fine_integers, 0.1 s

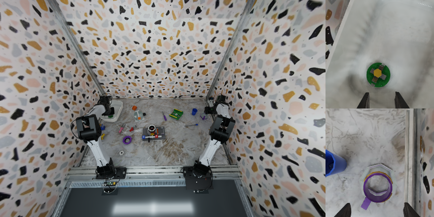R 470 -490 114, 48 2 -88, 3 -100 0, 65. L 484 439 80, 41 25 -88, 28 -95 -14, 33. Camera -138 -48 898, 64 -2 -77, -1 -100 1
46985,-48990,11386,-30305,-469,-7813,6499,48374,43922,8007,-28364,-3514,-6717,3255

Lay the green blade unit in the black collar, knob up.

46985,-48990,11386,-30307,-485,-7834,6510,48612,44392,8426,-28186,-3522,-6885,3118
